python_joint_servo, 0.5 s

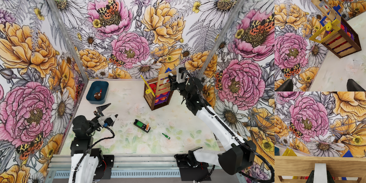R joints 18 72 66 3 -5 0, 405 -156 380, 92 39 -6, 39 -92 0, 14. L joints 4 24 30 -11 47 51, 209 198 295, 73 -69 -4, -48 -46 -75, 77. Camera -138 63 879, 64 -1 -77, 0 -100 1
right.servo_j([0.309, 1.259, 1.144, 0.055, -0.082, 0.001])
right.gripper.move(0.014)
left.servo_j([0.066, 0.413, 0.531, -0.186, 0.824, 0.896])
left.gripper.move(0.077)

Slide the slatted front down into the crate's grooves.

right.servo_j([0.308, 1.278, 1.138, 0.059, -0.084, -0.002])
right.gripper.move(0.008)
